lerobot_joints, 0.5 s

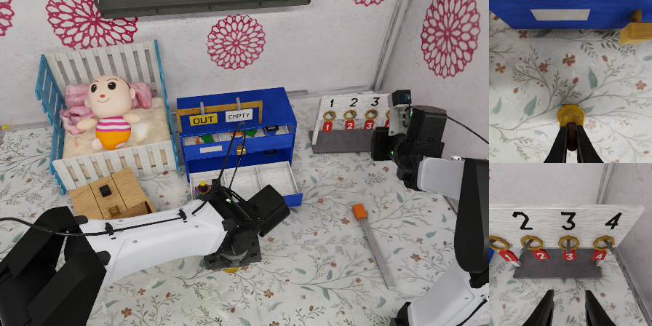R joints -18 92 46 18 -9 -6, 437 -422 130, 88 -12 -47, -13 -99 1, 33. L joints -60 116 83 -48 -17 -59, 244 -34 47, 35 0 -94, -1 -100 0, 12. Camera -119 2 745, 65 -12 -76, -18 -98 0
{"right_j1.pos": -18.1, "right_j2.pos": 92.2, "right_j3.pos": 46.0, "right_j4.pos": 17.6, "right_j5.pos": -8.8, "right_j6.pos": -5.9, "right_grip.pos": 36, "left_j1.pos": -60.5, "left_j2.pos": 115.6, "left_j3.pos": 83.4, "left_j4.pos": -47.9, "left_j5.pos": -16.9, "left_j6.pos": -59.4, "left_grip.pos": 13}

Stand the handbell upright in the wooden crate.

{"right_j1.pos": -18.1, "right_j2.pos": 92.2, "right_j3.pos": 46.0, "right_j4.pos": 17.6, "right_j5.pos": -8.8, "right_j6.pos": -5.9, "right_grip.pos": 37, "left_j1.pos": -57.9, "left_j2.pos": 108.3, "left_j3.pos": 89.7, "left_j4.pos": -59.2, "left_j5.pos": -16.6, "left_j6.pos": -58.4, "left_grip.pos": 0}
